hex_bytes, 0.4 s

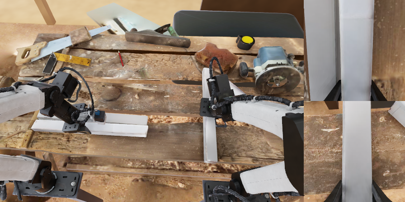R 229 673 391, 5 87 49, 99 0 -11, 40. L -233 666 306, 35 94 0, -7 2 -100, 40. Camera 698, 0 84 54, 100 0 0

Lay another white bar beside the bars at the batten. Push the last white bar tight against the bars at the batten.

800800800800800800FFF8048068007EE8087FCFFF
